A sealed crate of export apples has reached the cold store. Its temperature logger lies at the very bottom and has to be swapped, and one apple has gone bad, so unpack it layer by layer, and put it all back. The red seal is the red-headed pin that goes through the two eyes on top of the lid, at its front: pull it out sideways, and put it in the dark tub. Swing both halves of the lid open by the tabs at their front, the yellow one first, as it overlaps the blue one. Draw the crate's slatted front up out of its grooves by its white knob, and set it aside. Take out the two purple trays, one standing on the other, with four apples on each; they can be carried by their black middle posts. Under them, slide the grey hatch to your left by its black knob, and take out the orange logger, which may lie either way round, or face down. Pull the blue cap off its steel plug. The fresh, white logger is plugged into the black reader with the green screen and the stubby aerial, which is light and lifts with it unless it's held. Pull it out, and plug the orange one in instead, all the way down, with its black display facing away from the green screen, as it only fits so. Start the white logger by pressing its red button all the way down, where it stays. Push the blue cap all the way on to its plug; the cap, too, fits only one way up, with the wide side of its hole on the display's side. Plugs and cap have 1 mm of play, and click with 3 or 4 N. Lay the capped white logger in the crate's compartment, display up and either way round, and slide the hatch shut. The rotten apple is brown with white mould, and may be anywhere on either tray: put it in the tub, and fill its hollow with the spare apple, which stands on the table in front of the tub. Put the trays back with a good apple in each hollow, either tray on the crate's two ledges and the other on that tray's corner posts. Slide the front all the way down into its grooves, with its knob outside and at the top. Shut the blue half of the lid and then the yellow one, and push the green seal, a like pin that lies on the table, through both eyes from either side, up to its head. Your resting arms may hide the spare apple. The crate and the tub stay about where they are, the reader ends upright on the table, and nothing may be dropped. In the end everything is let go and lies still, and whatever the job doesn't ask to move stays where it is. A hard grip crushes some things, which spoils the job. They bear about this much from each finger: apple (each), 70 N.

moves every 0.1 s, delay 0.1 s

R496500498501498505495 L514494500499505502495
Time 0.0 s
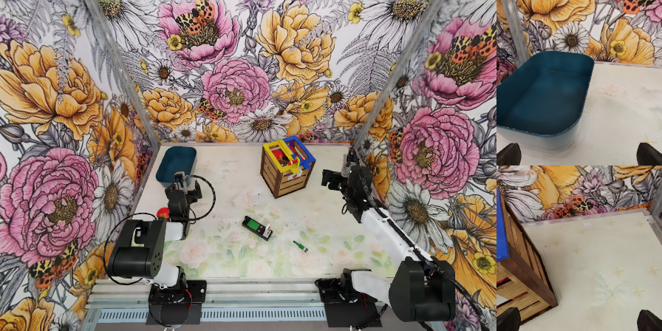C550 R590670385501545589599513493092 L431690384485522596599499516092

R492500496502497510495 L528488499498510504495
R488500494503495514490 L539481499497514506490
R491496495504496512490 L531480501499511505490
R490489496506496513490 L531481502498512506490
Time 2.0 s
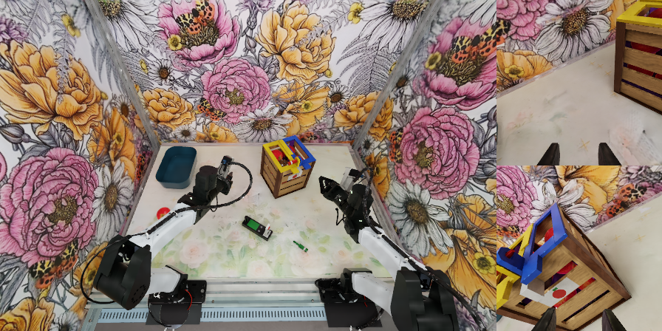C550 R576672377469522593575565510037 L483667383536538585587519455032

R488479497510501515500 L534490496495514508500
R486481496509501517500 L543486497495516508500
R491483497508501513500 L532487497497513506500
R491484498506501514500 L531489495497513506500
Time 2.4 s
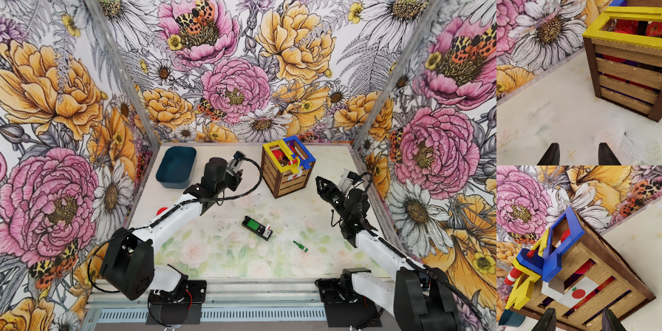C550 R571670376467514593566574513037 L493662383544543579579522443032

R489486498505501515500 L532491495496514508500
R484489497503500517500 L542485495495517508500
R489492498503501513500 L532488495497513506500
R490493500501501514500 L531489493496513506500
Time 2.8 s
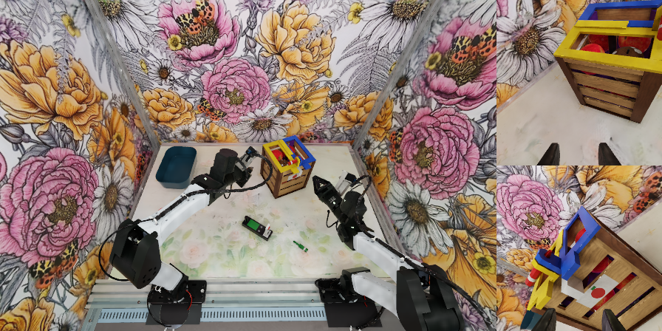C550 R567669375465509593558580515037 L502659383550548572571524434032

R488493500500501515500 L533491493495514508500
R483494499499500517500 L542487495495517508500
R488494499500500514500 L531490494496514506500
R489494499499500514500 L529493491496514507500
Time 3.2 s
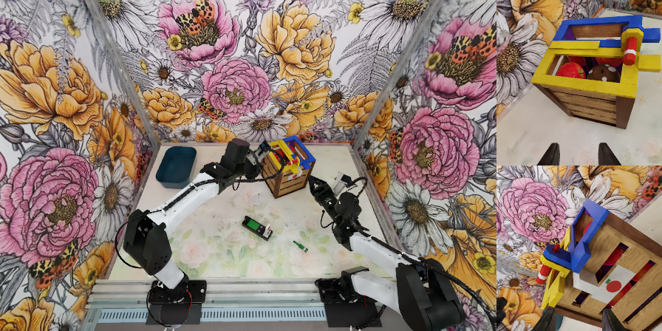C550 R562669375462506592545588513037 L515653384557553563560526424032

R488495499499501515500 L530494491495514508500
R484496498498500516500 L536490492495515507500
R488496499499500514500 L531492491496514506500
R492494500499501513500 L523502493496511506500
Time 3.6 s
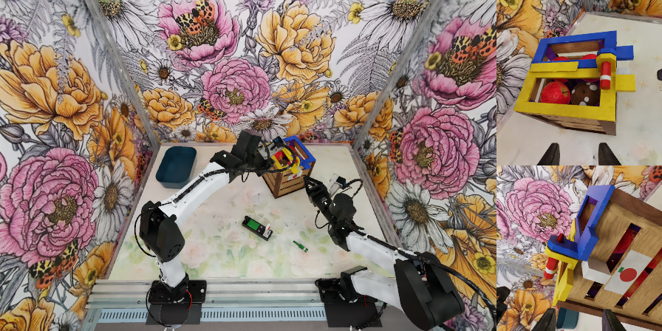C550 R557669375460505592534593509037 L525649383562557554549526417032

R493494500500501512500 L519509496496508505500
R491494499500500511500 L518512499496506504500
R493494499500500510500 L517511499497505503500
R495493499501501508500 L514506499498505502500
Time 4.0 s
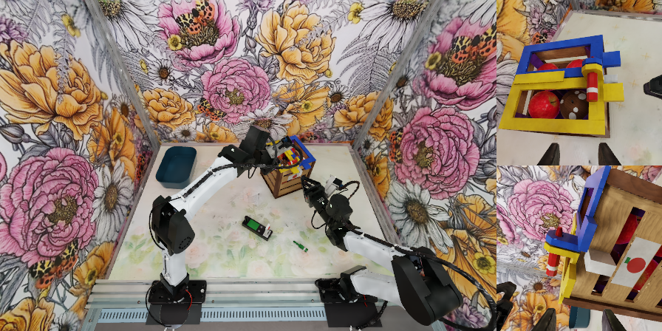C550 R554669375460504591526596507037 L529651384562561549544525414032

R495493500501501507500 L513502499500504501500
R495494500501500507500 L513500500500504501500
R495495500501500506500 L513501500500504501500
R495493500502500506500 L513502501500504501500
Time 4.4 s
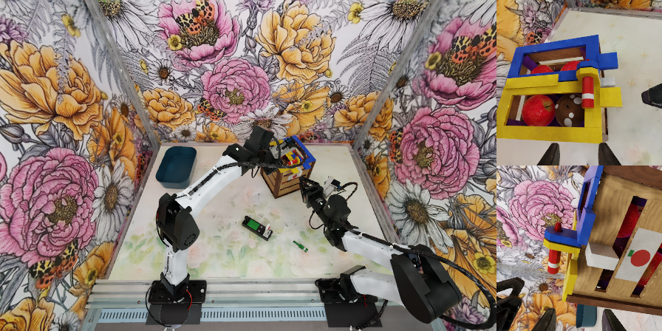C550 R553670374460504591521598505037 L533652385562562548542525413032

R496493500502500505500 L510503499499504501500
R498493500502501504500 L508502498499503501500
R499493500502501504500 L506500497500503500500
R499493500503501503500 L506499497500503500500
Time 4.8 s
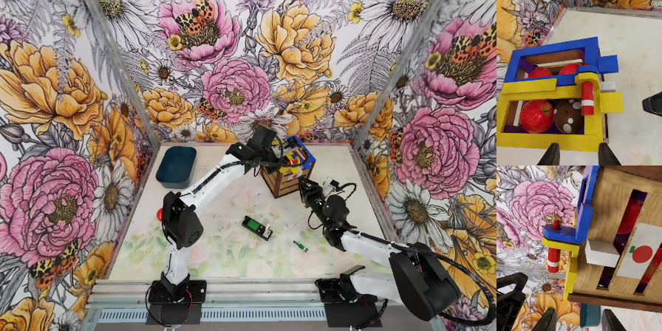C550 R552670374459503591518598505037 L534653385562563547541525412032

R500493500503500502500 L505499497
R500493500503500502500 L505499497
R500495500 L505500497
R500497500 L503500498
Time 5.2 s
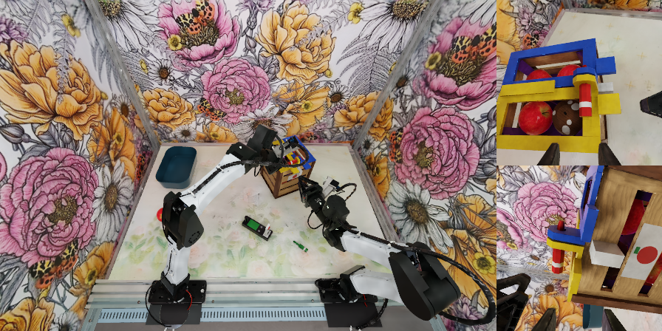C550 R552668374460501592516598507037 L535653385563563546539525412032

L502501499
hold
hold
R500502500
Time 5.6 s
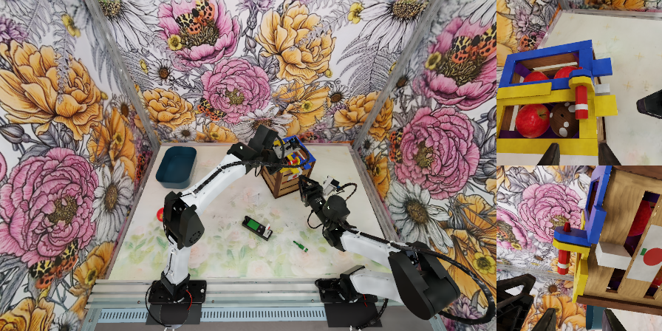C550 R552667374460499592516598508037 L535653385563563545538525411032

R500502500
R500502500
hold
R500502500
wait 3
L505504504
L511509506
L516514509
L519516510
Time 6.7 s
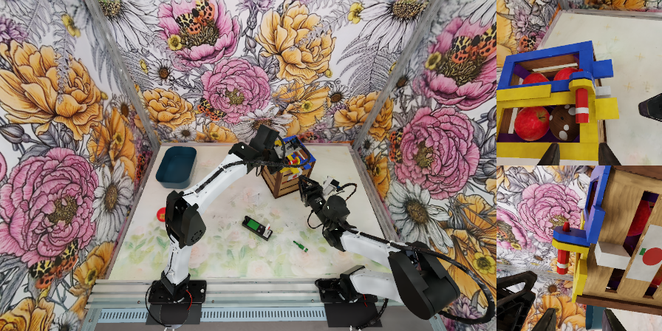C550 R552667374460499592516598508037 L537655385563564544538524411031

L519514512
L518510514502498498500
L516508515503498498500
L516508516503497498500
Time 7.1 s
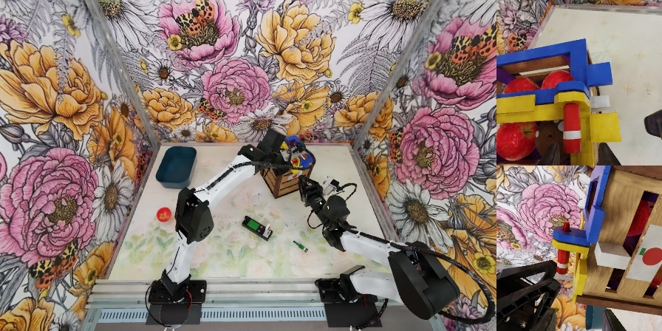C550 R552667374460499592516598508037 L543662388563565542536524410031

L511504512502497498500
L506500508502497498500
L502496505501497498495
L501495505501497498495
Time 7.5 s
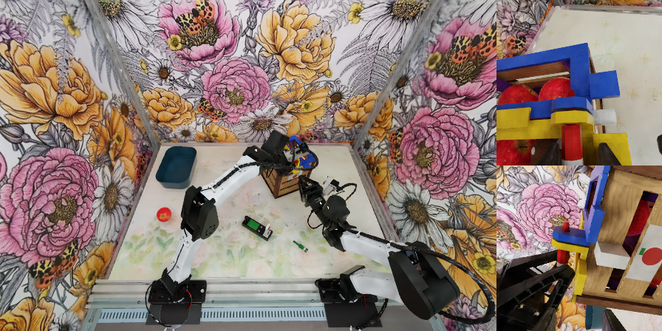C550 R552668374460500592516598507037 L546664390563565543536524410030

L501495504501498498490
L500498504501498499490
L500500504501498499490
L500500503501498499491
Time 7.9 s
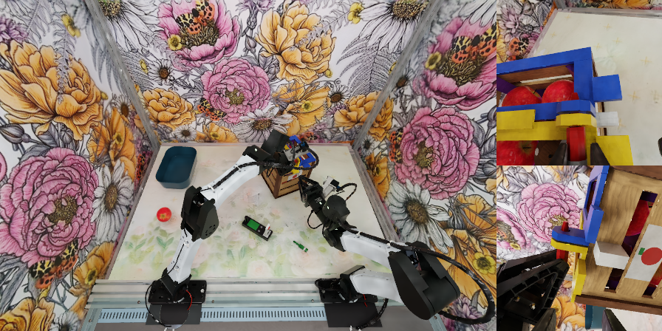C550 R552668374460500592516598507037 L546663391563563544538525411016

L500501501500499500492
L500502500500500500493
L500502500500500500495
L500502500500500500495
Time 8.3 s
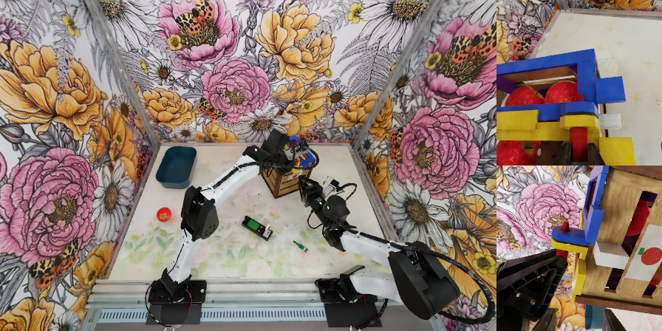C550 R552668374460500592516598507037 L546663391563563545538525411014

L494502498500500500505
L487502495
L483502493
L480502490
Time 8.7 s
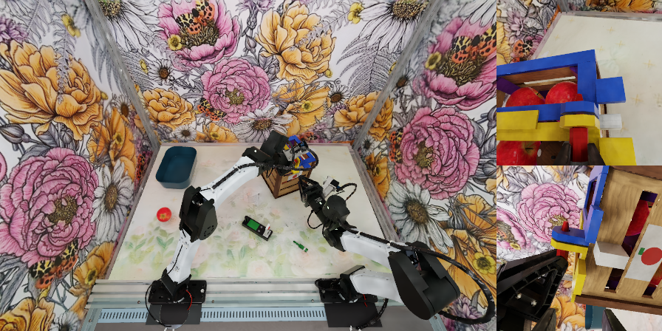C550 R552668374460500592516598507037 L546663391564561546539526412014

L479501488497501503500
L480501488496501504500
L480501488496501504500
L480501488496501504500
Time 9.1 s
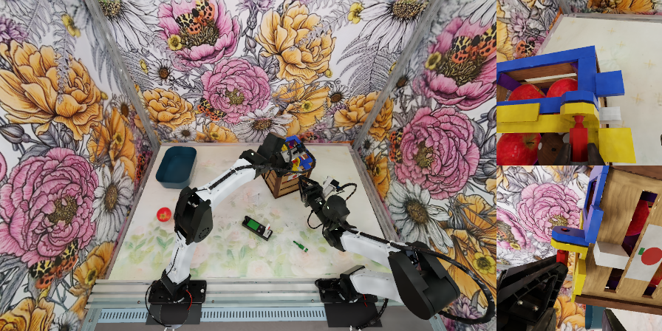C550 R552668374460500592516598507037 L544663390565560547540526412014

L479501488496501504500
L479500488497501504500
L479500488497501503500
L482500489497502503500
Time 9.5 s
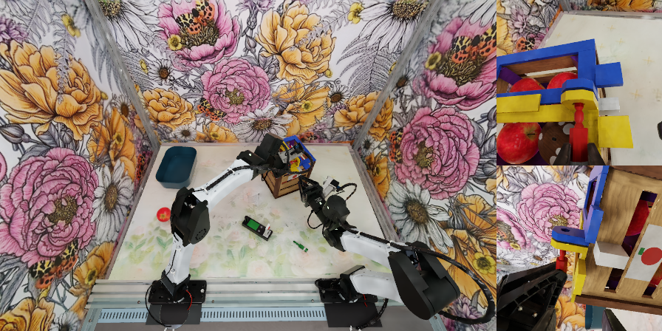C550 R552668374460500592516598507037 L541663389564560547540526412014

L486499491498502503500
L489498493498502503500
L489498493498502503500
L489498493498502503500
L489498493498502503500
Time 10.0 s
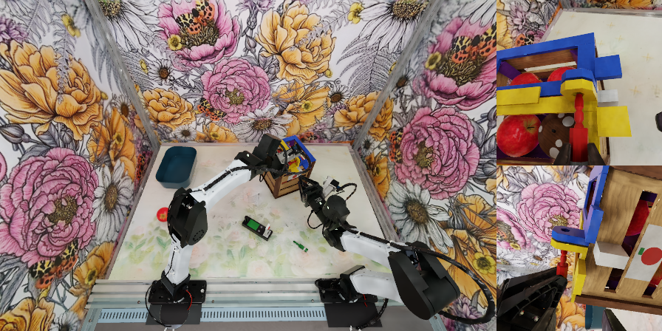C550 R552668374460500592516598507037 L539664388564562546540525412014

L491496493
L495493495
L498490497
L500493499
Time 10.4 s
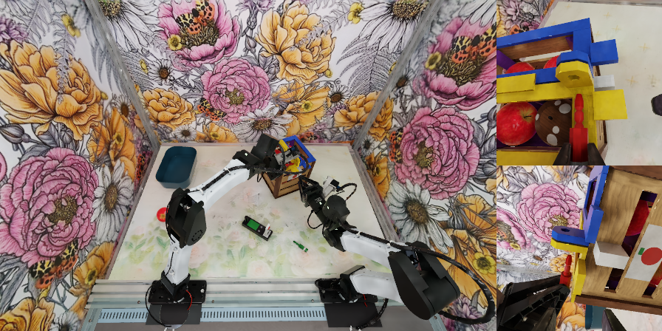C550 R552668374460500592516598507037 L537664386563564544538524411014

L501497500
hold
L501501502
L501500502
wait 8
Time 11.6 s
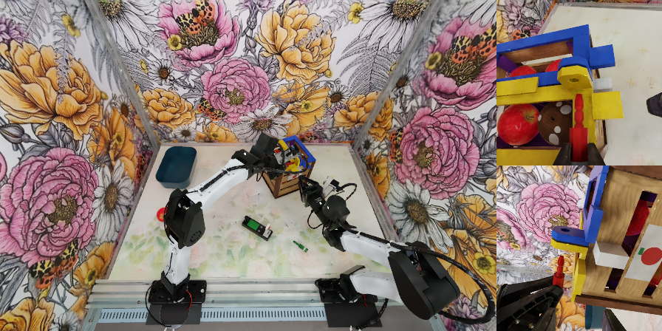C550 R552668374460500592516598507037 L537663386563563544538525411014

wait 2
R496499509 L490502506497493495500
R493499518 L478502511494487491500
R489496526 L468502515492481488500
R487485530504500502500 L465493517492479485500
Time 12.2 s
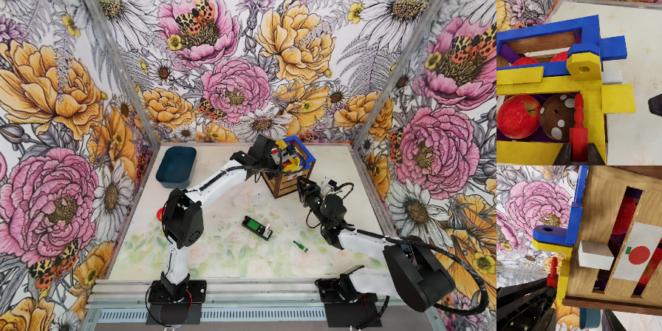C550 R550673378460506591519598501037 L532666389563562547546519413014

R489477523507500502500 L462493517492478485500
R493476516507500501500 L460495516493479486500
R496473512509501495495 L459497514494482489500
R498471510511501490495 L458496512496484491500
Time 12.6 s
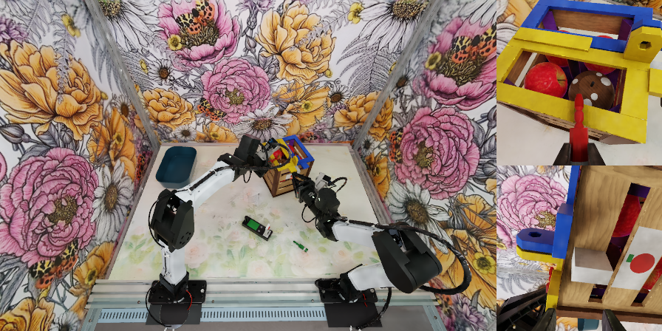C550 R547672382458506590519598503035 L518668395558560554565505424014

R499471509511501489494 L466495509497488493500
R499471507512502487490 L467498506498491496500
R498468505513502486490 L466500505498493498500
R498467505514502485491 L462504504498494499500
